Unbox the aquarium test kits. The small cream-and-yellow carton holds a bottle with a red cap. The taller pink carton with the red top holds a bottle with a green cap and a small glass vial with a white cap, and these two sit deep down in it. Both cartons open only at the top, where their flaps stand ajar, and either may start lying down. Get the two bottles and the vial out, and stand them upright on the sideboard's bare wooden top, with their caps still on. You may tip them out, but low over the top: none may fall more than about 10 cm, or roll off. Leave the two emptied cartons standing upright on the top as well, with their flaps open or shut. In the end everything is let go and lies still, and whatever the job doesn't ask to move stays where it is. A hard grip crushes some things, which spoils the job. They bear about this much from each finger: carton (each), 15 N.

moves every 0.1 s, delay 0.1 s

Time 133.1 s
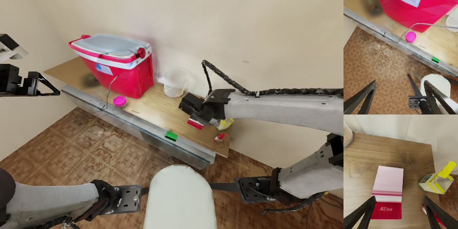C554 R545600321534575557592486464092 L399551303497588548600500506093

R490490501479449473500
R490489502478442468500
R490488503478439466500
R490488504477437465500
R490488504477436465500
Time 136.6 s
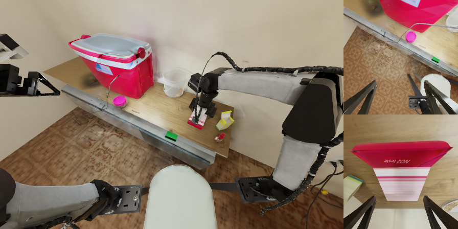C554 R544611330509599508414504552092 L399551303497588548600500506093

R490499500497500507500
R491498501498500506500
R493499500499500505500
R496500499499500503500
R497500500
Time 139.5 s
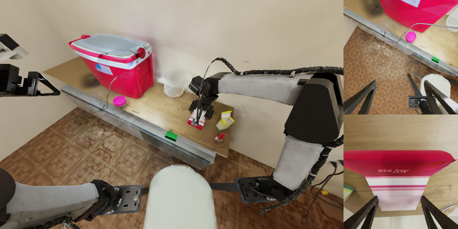C554 R542615330502600507412498548082 L399551303497588548600500506093

R501523499
R501523499
R501523499
R501523499
R501521500500500498500
R500519500502501497500
R502513502506505494500
R506508506511508491500
R507504508516512488500
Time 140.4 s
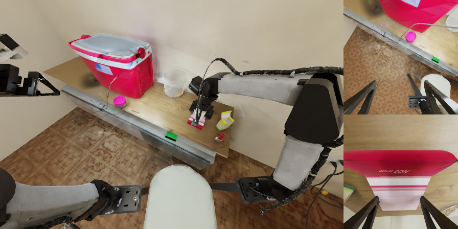C554 R542615330504600508413499549080 L399551303497588548600500506093

R509499510520515487500
R509496510522515485500
R509492510524515484500
R507490508526512483500
R506490504526509482500
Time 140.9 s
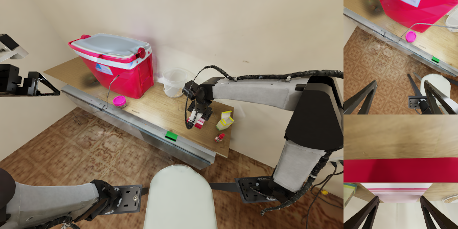C554 R542614332520594527419500559079 L399551303497588548600500506093

R506492500524507481500
R507493499522505482500
R508495500518504485500
R510497500515504487500
R509498501511503491500
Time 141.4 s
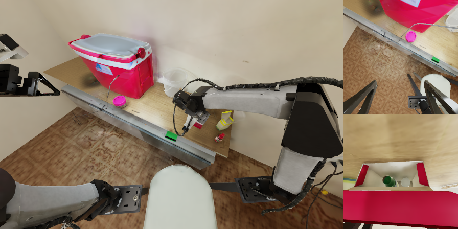C554 R541612331537581546422499563079 L399551303497588548600500506093

R508501501508502493500
R507501500505501495500
R506501500504501496500
R505501499503501496500
R505500499503501496500
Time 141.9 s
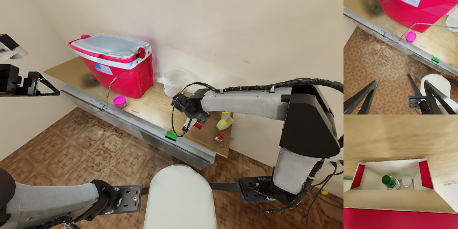C554 R542612331540577550423499564079 L399551303497588548600500506093

R505500499503501496500
R505500499503500496500
R511495505502500496500
R515491511501501497500
R517486517500501499500
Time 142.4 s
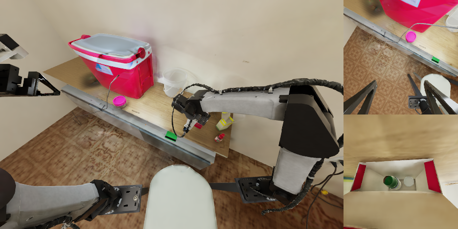C554 R543612331542575551424500564079 L399551303497588548600500506093

R518483521499500501500
R517482523498499504500
R513480523496498507500
R510480524495498511500
R508479524494497513500
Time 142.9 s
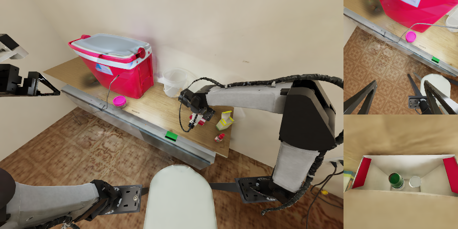C554 R552612338545577545426505567079 L399551303497588548600500506093

R506480522494497514500
R503481519494496513500
R500482516495496512500
R497484511497496509500
R497486508497497508500
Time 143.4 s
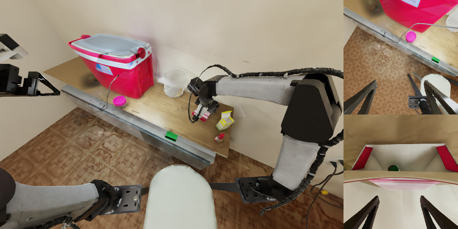C554 R557610345538584538426503567079 L399551303497588548600500506093

R499487507497497507500
R500488509497498507500
R502489509497498507500
R500491507498498506500
R499493506497498506500
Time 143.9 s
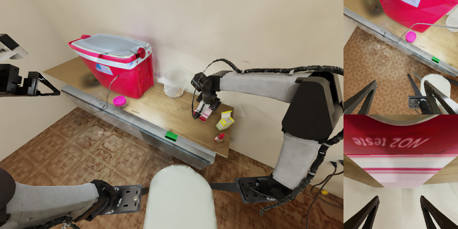C554 R559609348533587536425502566079 L399551303497588548600500506093

R499493506497498505500
R498493505498498505500
R498496504498498504500
R497498501498498503500
R496497501499498503500
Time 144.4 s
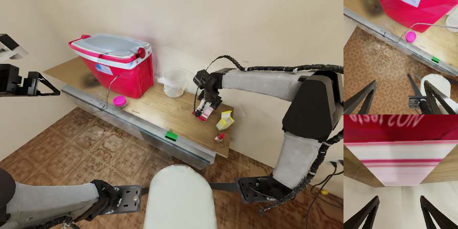C554 R559608349531588535425501566079 L399551303497588548600500506093

R497497502499498503500
R497497502499498503500
R497497502499499503500
R498497502
R499497502
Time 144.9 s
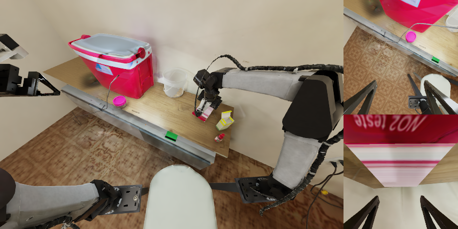C554 R559608349529589534424500565079 L399551303497588548600500506093

hold
hold
hold
hold
R499500499499500501513
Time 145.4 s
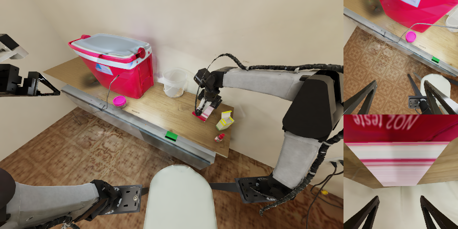C554 R559607349528590534424500565079 L399551303497588548600500506093

R498500498498500502513
R495502496493499506508
R493505493489499509500
R491509490486499511500
R490513485484499511500
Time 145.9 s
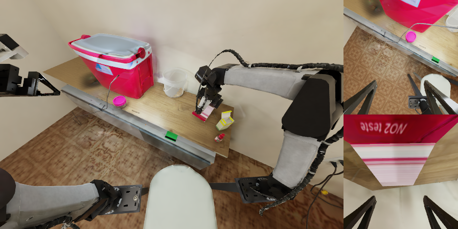C554 R557606349522593530424498565091 L399551303497588548600500506093

R490514483484498511500
R491513484486498510500
R492511485487498509500
R492510487488499508500
R493509489490499507500
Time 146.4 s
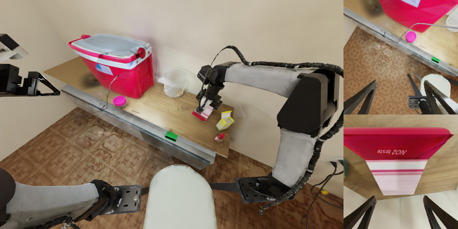C554 R555609346510598515423498564091 L399551303497588548600500506093

R494509489491499506500
R496509490492499505500
R497507492494499503500
R497506494495499502500
R498505495497499501500
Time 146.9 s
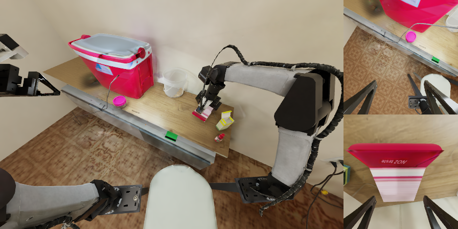C554 R554611344504600508423498563091 L399551303497588548600500506093

R498505496
R499505496
R499505496
R500504497
R501504497
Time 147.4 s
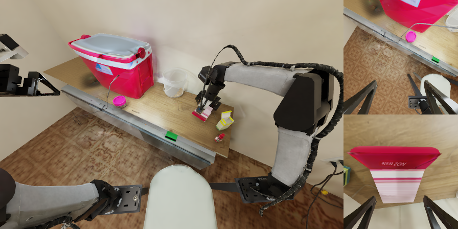C554 R553611344503600507422498563091 L399551303497588548600500506093

R501503497
R501502498
R501502498
R501501498
R501501498
hold
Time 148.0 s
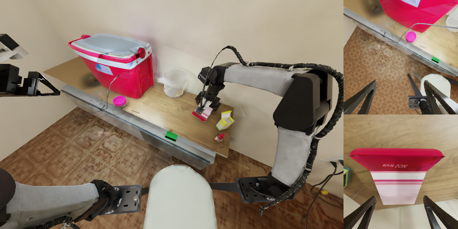C554 R553612343503600506422499563091 L399551303497588548600500506093

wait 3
R499502501
R497504501
R496507501
R497507501
R497509502
R496510502
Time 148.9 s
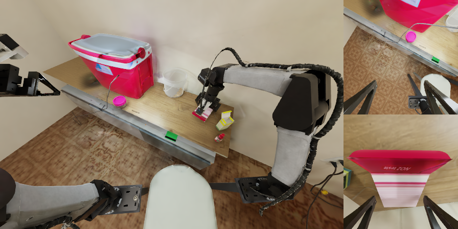C554 R554613342504600505422500563091 L399551303497588548600500506093

R496511503
R497512503
R498511504
R498511505
R498508505
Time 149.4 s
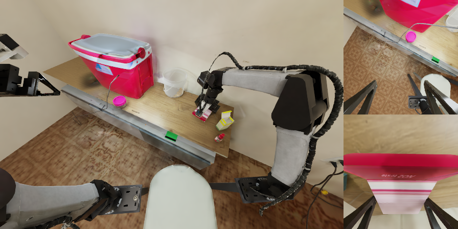C554 R554617342504600504422501563091 L399551303497588548600500506093

R498508505
R499509504
R499508504
R499508503
R498506504
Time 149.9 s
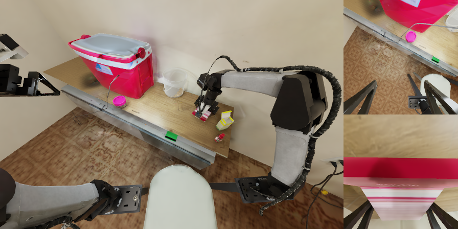C554 R554619342504600504422500563091 L399551303497588548600500506093

R499504503
R499503504
R498502503
R498501503
R498502503501500501495
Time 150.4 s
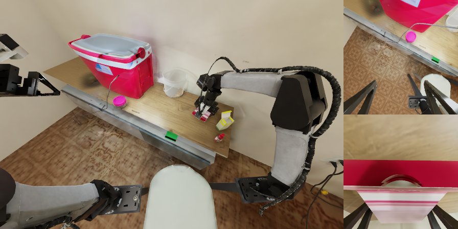C554 R554620342504600505422500563092 L399551303497588548600500506093

R499502503500501501495
R499501502500500500495
R499501501500500500495
R499498501501500500495
R500498502501500500495
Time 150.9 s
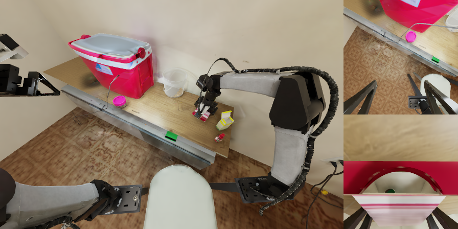C554 R554621342504600505422500563085 L399551303497588548600500506093

R500498502501500500495
R500498502
R500498501
R500498501
R500498501
R500498502
R500498502
R500496501
R500493501
R500493501
R500493502
R500494502
R500494501
R500494501
R500494501
R501494501
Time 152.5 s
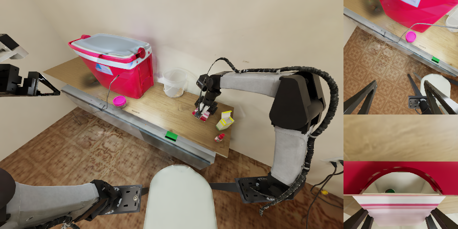C554 R553621343504600505422499563082 L399551303497588548600500506093

R501496500
R501497499
R500497499
R500497500
R500497501
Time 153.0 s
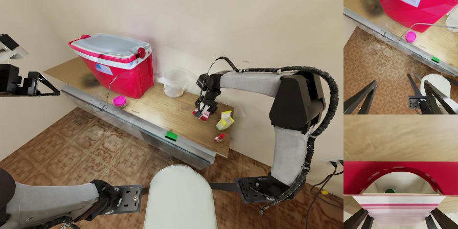C554 R553620343504600505422500563082 L399551303497588548600500506093

R500497501
R500498501
R500498501
R499498501
R499498501
R499498501
R500498501
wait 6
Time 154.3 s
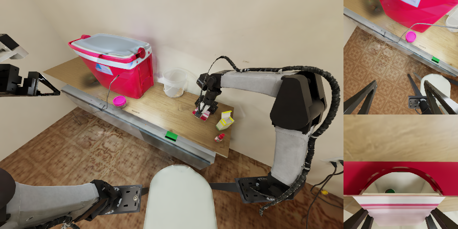C554 R553620343504600505422500563082 L399551303497588548600500506093

hold
R497499498501500499500
R495498496503500498500
R492494491507501494500
R488492485510501491500
R487491480514502487500
R488492482516504486500
R495496489513505488500
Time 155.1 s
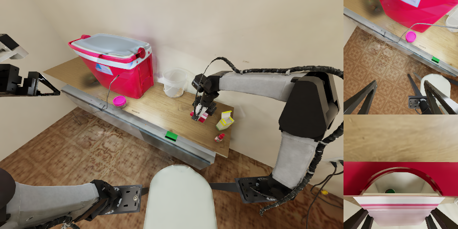C554 R548615338511598516421499561082 L399551303497588548600500506093

R498497494514505488500
R501498495515505487500
R503499494513505487500
R500498494515504487500
R501497496516504487500
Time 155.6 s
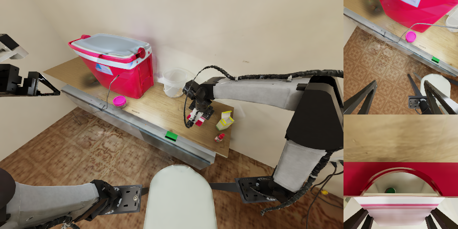C554 R545612334524592531422499563082 L399551303497588548600500506093

R504498497515503487500
R503498497515503487500
R503498498516503486500
R504500498514503488500
R505504498510502489500
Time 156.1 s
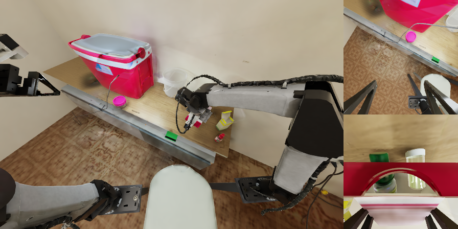C554 R543609332536581546423498564082 L399551303497588548600500506093

R508510498506502491500
R508513499503502493500
R507515498501501494500
R505515497500501494500
R505515497500501494500
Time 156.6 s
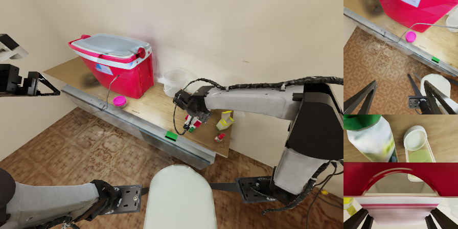C554 R543608332539576552424496565082 L399551303497588548600500506093

R505516497499501494500
R505516496499500494500
R504515496498500495500
R503512497499500496500
R501507499
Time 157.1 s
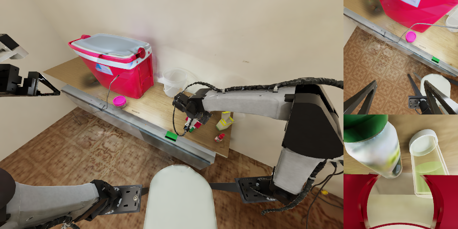C554 R544610332543574552424498565082 L399551303497588548600500506093

R501506498
R501505498
R501504498
R500503498
R500503498
R501503498
R501503498
R501503498
R500500498
R501497498
R501491498
R501485498
R501476499497501501500
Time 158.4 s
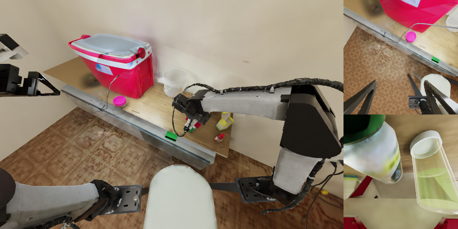C554 R544611332544573552424499565081 L399551303497588548600500506093

R500468500496503503500
R495465503494507508500
R493468503492510512500
R492477501489513514500
R493486498486516515500
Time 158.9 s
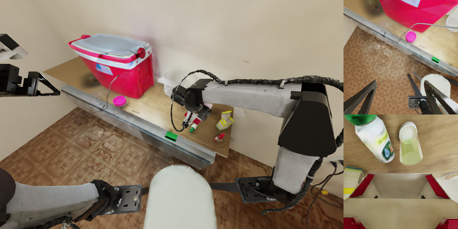C554 R541603332541579545427499569081 L399551303497588548600500506093

R490491496484517517500
R488491495484518519500
R486490494485518520500
R484488494486518521500
R482489494486518522500
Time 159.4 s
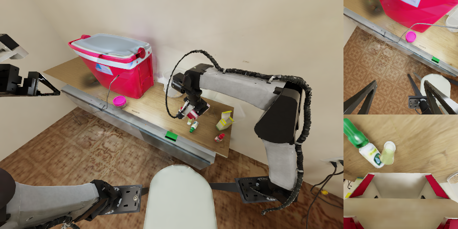C554 R536602334531592523443499582081 L399551303497588548600500506093

R480490494487518523500
R478490495488518524500
R476489496489518524500
R472487498490518525500
R470485500492519526500
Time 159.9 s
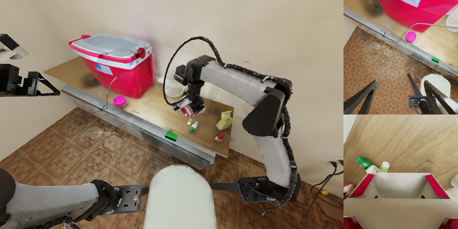C554 R529603334510599505461499592081 L399551303497588548600500506093

R470484500493519527500
R468482503494519528500
R466480505497519529500
R463472508499519531500
R462466510502519532500
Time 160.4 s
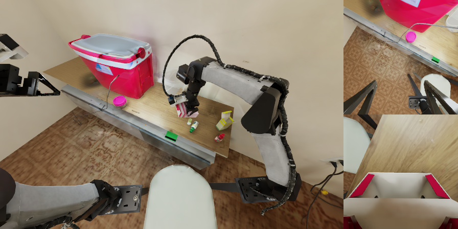C554 R522607333487599493482505598081 L399551303497588548600500506093

R459458514506519535500
R457456515508519536500
R454456516509518536500
R453456519510518536500
R455457522511519536500
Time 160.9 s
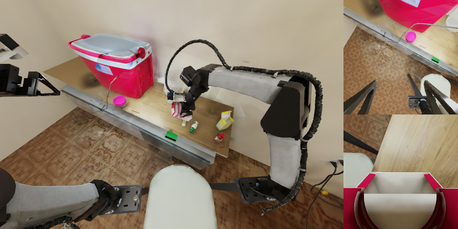C554 R513607331461592497505506600081 L399551303497588548600500506093

R456456521512518536500
R455453521514517536500
R455448522516517536500
R455444523518517536500
R458443524519517536500
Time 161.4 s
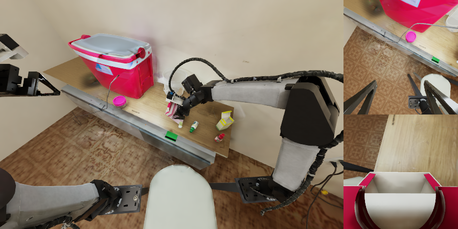C554 R505612332441580512527505596081 L399551303497588548600500506093

R461441526520517536500
R465442526522518535500
R467444526522518534500
R470446524523519534500
R473448523523519533500
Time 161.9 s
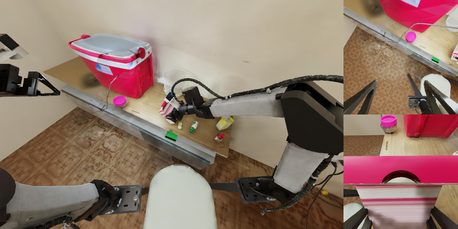C554 R496612333427559535544502590081 L399551303497588548600500506093

R477454524523519532500
R481459523522518530500
R487465521519515525500
R492472518516512521500
R495480515513509516500
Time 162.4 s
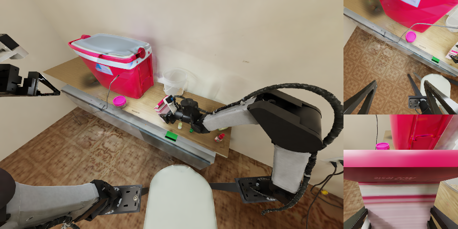C554 R489611336423533556559500581081 L399551303497588548600500506093

R497486512510506512500
R499491510507505509500
R500496508505504507500
R501498507504503505500
R501500506502503504500
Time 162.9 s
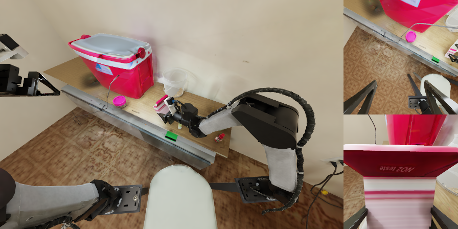C554 R487611338423520561562499578081 L399551303497588548600500506093

R501500505501503502500
R502500505
R502500505
R502500505
R502500505
R502500505
R502500505500502501511
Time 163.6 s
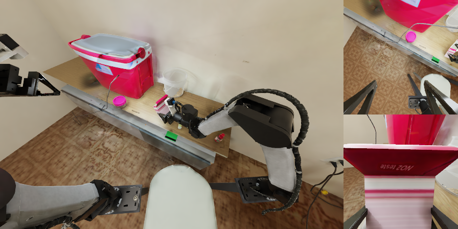C554 R487611338423517562563499578081 L399551303497588548600499506093

R502500504500502501511
R501498504500501501507
R499491503
R498491502
R497491501
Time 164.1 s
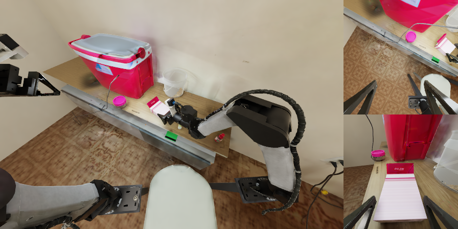C554 R488613339425519563564500577091 L399551303497588548600499506093

R504488496
R509485493
R513483490
R511483492
R509480493502500502500
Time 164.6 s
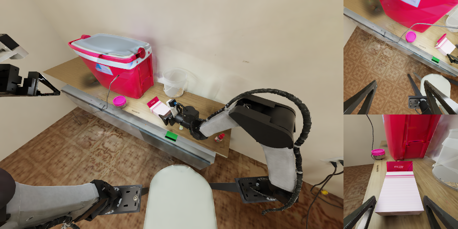C554 R491614337425521563565500576091 L399551303497588548600499506093

R507477494503500503500
R507476493503499503500
R506473494504499504500
R505472494504499505500
R505470495505499505500
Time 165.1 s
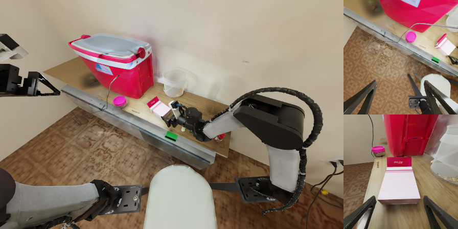C554 R494615335426524563565500576091 L399551303497588548600499506093

R504468495505499505500
R502468497505499506500
R500468499506499506500
R498469500506499506500
R498470501506499506500
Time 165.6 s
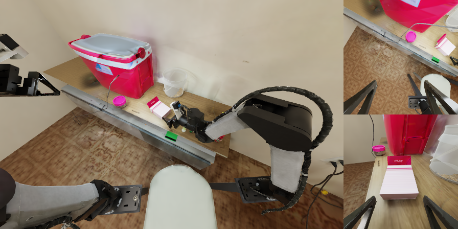C554 R496614333426525563565500576091 L399551303497588548600499506093

R498470501506499506500
R498470500506499506500
R498472501505499506500
R499480501504499504500
R499490500502500502500
hold
